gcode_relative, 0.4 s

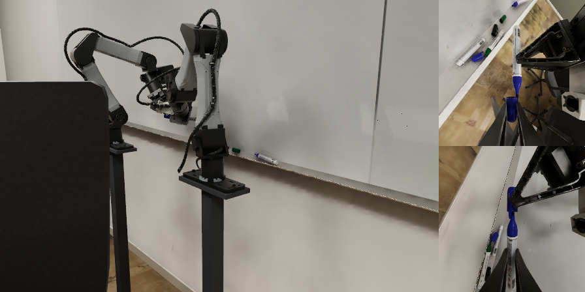R 186 89 125, 61 66 -43, 43 18 88, 13. L 164 169 130, 2 -65 -76, -77 -50 40, 17. Camera -624 -1083 330, 63 75 -22, 77 -64 0

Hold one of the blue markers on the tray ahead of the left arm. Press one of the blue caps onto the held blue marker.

T1 G91 G1 X-0.8 Y-4.3 Z-7.1 A-1.8 B0.2 C0.5 S0.0
T2 G91 G1 X0.8 Y-1.0 Z0.5 A-0.1 B-0.4 C-0.1 S0.0
